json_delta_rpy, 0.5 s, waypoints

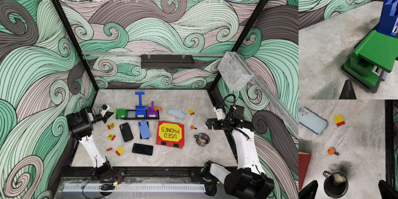R 266 -367 190, 52 2 -85, 6 -100 1, 93. L 430 360 40, 58 -73 -36, -78 -63 0, 0. Camera -120 60 894, 64 0 -77, 0 -100 1

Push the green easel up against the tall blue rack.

{"right": {"position": {"x": -0.2, "y": 0.2, "z": -0.2}}, "left": {"position": {"x": -2.6, "y": -1.6, "z": 7.2}, "rotation": {"roll": -2.2, "pitch": -2.1, "yaw": -1.4}}}
